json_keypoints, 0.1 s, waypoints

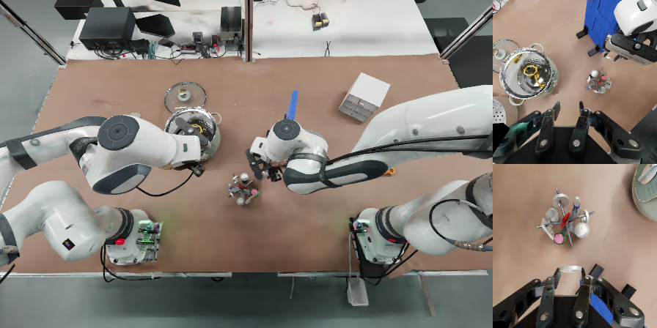R 214 -65 124, -2 6 -100, 92 39 0, 44. L 186 199 290, 18 -16 -97, -66 -75 -1, 43. Camera -51 22 935, 35 1 -94, 0 -100 -1
{"right": {"points": [216.3, -72.1, 243.7, 184.4, -77.5, 123.8, 243.2, -52.5, 124.1]}, "left": {"points": [163.4, 218.2, 406.9, 164.5, 175.9, 290.2, 206.5, 223.1, 290.6]}}

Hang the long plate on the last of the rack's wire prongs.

{"right": {"points": [218.5, -57.3, 234.7, 203.0, -52.6, 115.2, 224.8, -43.4, 115.1]}, "left": {"points": [163.6, 217.8, 406.4, 164.7, 175.3, 289.8, 207.0, 222.8, 290.2]}}
